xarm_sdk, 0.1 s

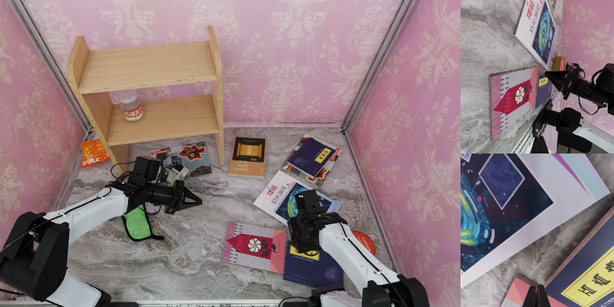R 218 -267 38, 28 6 -96, -94 -21 -29, 0. L 284 41 146, 4 -90 -44, -1 -44 90, 0. Camera -121 -53 877, 63 0 -78, 0 -100 0
right.set_servo_cartesian([218.2, -266.7, 38.4, -163.4, -0.2, -77.6])
right.set_gripper_position(0)
left.set_servo_cartesian([283.7, 41.2, 145.8, 115.9, -1.3, 1.9])
left.set_gripper_position(0)

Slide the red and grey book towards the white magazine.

right.set_servo_cartesian([221.4, -266.6, 40.2, -162.6, -0.2, -77.9])
